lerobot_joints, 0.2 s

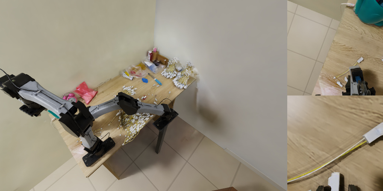R joints 60 152 134 -50 12 23, 188 315 15, 30 31 -90, 76 -65 2, 27. L joints 24 80 99 -88 0 0, 214 424 296, 27 22 -94, 63 -78 0, 33. Camera -354 126 829, 59 -31 -75, -47 -88 0
{"right_j1.pos": 60.5, "right_j2.pos": 152.0, "right_j3.pos": 134.4, "right_j4.pos": -49.6, "right_j5.pos": 11.8, "right_j6.pos": 23.1, "right_grip.pos": 29, "left_j1.pos": 24.3, "left_j2.pos": 79.9, "left_j3.pos": 98.6, "left_j4.pos": -87.8, "left_j5.pos": -0.2, "left_j6.pos": -0.3, "left_grip.pos": 36}

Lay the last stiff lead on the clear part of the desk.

{"right_j1.pos": 59.3, "right_j2.pos": 135.3, "right_j3.pos": 118.5, "right_j4.pos": -50.3, "right_j5.pos": 14.2, "right_j6.pos": 28.5, "right_grip.pos": 31, "left_j1.pos": 24.3, "left_j2.pos": 79.9, "left_j3.pos": 98.6, "left_j4.pos": -87.8, "left_j5.pos": -0.2, "left_j6.pos": -0.3, "left_grip.pos": 36}
